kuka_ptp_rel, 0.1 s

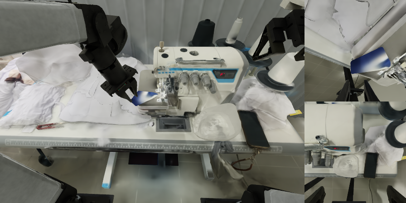R joints -12 77 99 -84 -6 -11, 274 -269 307, 47 1 -88, 1 -100 -1, 93. L joints -17 93 78 -66 17 -63, 294 85 148, 7 -33 -94, 69 -67 28, 24. Camera -9 4 468, 66 3 -75, 3 -100 -2

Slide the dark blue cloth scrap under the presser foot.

L: PTP_REL {A1 -0.29, A2 -2.23, A3 -3.02, A4 4.08, A5 -0.16, A6 -0.35}
L: GRIP(23.8)
